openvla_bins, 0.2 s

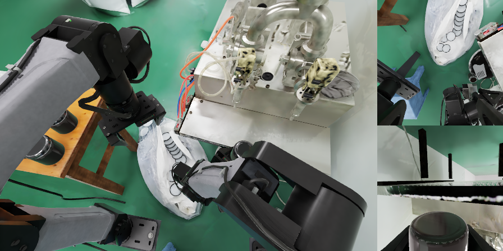R 163 99 563, 70 -43 57, -69 -62 37, 62. L -122 13 449, 6 52 85, 80 -53 27, 91. Camera 582, -8 -49 -87

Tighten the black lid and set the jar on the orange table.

106 131 129 127 118 113 127 149 134 132 127 122 119 255
